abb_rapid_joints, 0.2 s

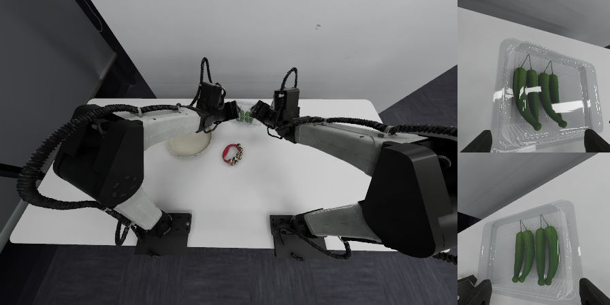R joints 14 98 54 5 -5 39, 445 -123 113, 73 28 -62, -14 -83 -54, 76. L joints -25 112 69 3 12 -35, 459 0 100, 60 -50 -63, -13 -83 54, 77. Camera 60 2 568, 39 2 -92, 2 -100 -1
T_ROB_R: MoveAbsJ [14.2,97.7,53.9,5.2,-5.2,39.2], vmax, fine, tool0;
T_ROB_R: g_MoveTo 76.2;
T_ROB_L: MoveAbsJ [-25.1,111.5,69.1,2.5,11.7,-34.7], vmax, fine, tool0;
T_ROB_L: g_MoveTo 76.9;

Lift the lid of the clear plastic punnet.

T_ROB_R: MoveAbsJ [14.9,101.1,53.8,9.7,-3.4,39.9], vmax, fine, tool0;
T_ROB_R: g_MoveTo 75.6;
T_ROB_L: MoveAbsJ [-25.7,114.7,71.4,5.3,9.8,-35.2], vmax, fine, tool0;
T_ROB_L: g_MoveTo 76.3;
